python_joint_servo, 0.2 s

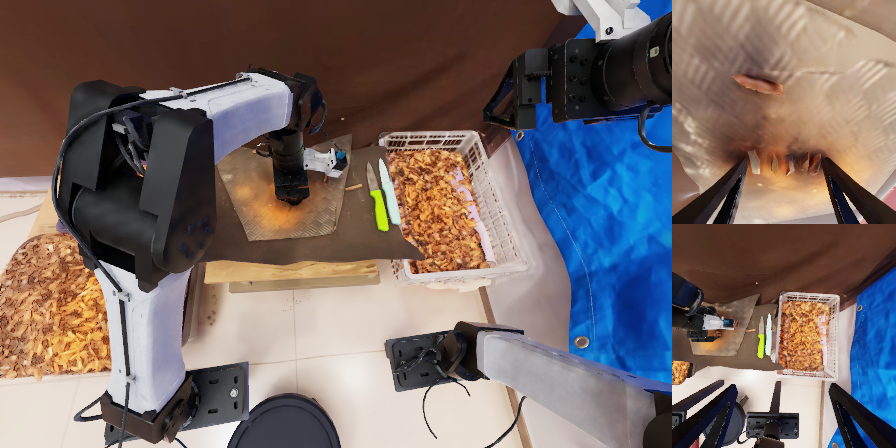R joints -12 76 99 -84 -7 -12, 274 -269 331, 49 2 -87, 3 -100 -1, 95. L joints -28 132 102 -60 0 61, 386 22 23, 0 0 -100, -100 -1 0, 81. Camera 60 8 549, 39 -12 -91, -14 -99 7
right.servo_j([-0.210, 1.330, 1.723, -1.467, -0.118, -0.210])
right.gripper.move(0.095)
left.servo_j([-0.497, 2.296, 1.783, -1.055, -0.001, 1.062])
left.gripper.move(0.081)

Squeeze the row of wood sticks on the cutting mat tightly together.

left.servo_j([-0.501, 2.301, 1.778, -1.064, -0.002, 1.058])
left.gripper.move(0.073)
